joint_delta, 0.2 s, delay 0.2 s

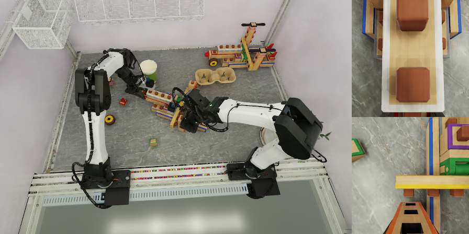R joints 49 85 48 -25 -7 -15, 209 -31 78, 21 44 -87, 91 -41 1, 31. L joints -10 133 108 -73 30 107, 393 145 52, -22 -46 -86, -91 42 1, 31. Camera -163 7 844, 47 -1 -88, -6 -100 -2

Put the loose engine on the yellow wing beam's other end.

R504498511493499508469 L500500500500500500469
